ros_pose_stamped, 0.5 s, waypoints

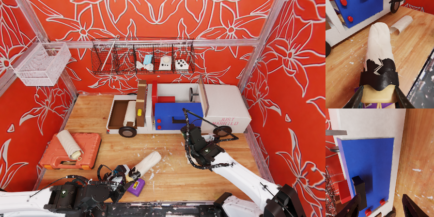R 311 -181 172, 80 -1 -59, -59 -1 -80, 63. L 107 99 149, 58 -62 -52, -75 -67 -4, 42. Camera -127 -54 874, 65 1 -76, 0 -100 -1
right_pose: {position: {x: 0.3107, y: -0.1808, z: 0.1720}, orientation: {x: -0.633, y: 0.629, z: -0.323, w: 0.314}}
right_gripper: {position: 0.0626}
left_pose: {position: {x: 0.1067, y: 0.0986, z: 0.1488}, orientation: {x: 0.792, y: -0.364, z: 0.454, w: 0.185}}
left_gripper: {position: 0.0424}

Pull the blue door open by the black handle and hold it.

right_pose: {position: {x: 0.3487, y: -0.1395, z: 0.2069}, orientation: {x: -0.546, y: 0.554, z: -0.434, w: 0.454}}
right_gripper: {position: 0.0624}
left_pose: {position: {x: 0.1149, y: 0.0984, z: 0.1695}, orientation: {x: 0.787, y: -0.332, z: 0.482, w: 0.196}}
left_gripper: {position: 0.0000}
